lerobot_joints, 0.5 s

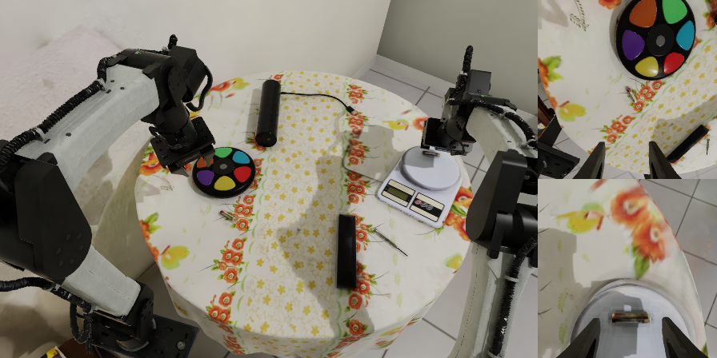R joints 2 138 122 -43 0 0, 593 -247 76, 51 3 -86, 5 -100 0, 55. L joints -3 85 78 -74 3 -47, 285 247 179, 16 -6 -98, 68 -72 16, 41. Camera -113 -15 712, 60 17 -78, 27 -96 0
{"right_j1.pos": 2.1, "right_j2.pos": 138.2, "right_j3.pos": 121.6, "right_j4.pos": -42.5, "right_j5.pos": -0.4, "right_j6.pos": -0.4, "right_grip.pos": 59, "left_j1.pos": -2.8, "left_j2.pos": 84.6, "left_j3.pos": 78.3, "left_j4.pos": -74.1, "left_j5.pos": 3.1, "left_j6.pos": -46.8, "left_grip.pos": 43}

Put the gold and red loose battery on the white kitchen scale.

{"right_j1.pos": 2.5, "right_j2.pos": 132.9, "right_j3.pos": 123.5, "right_j4.pos": -58.1, "right_j5.pos": -14.0, "right_j6.pos": 14.5, "right_grip.pos": 60, "left_j1.pos": -12.1, "left_j2.pos": 97.0, "left_j3.pos": 70.7, "left_j4.pos": -62.7, "left_j5.pos": 0.4, "left_j6.pos": -83.0, "left_grip.pos": 33}
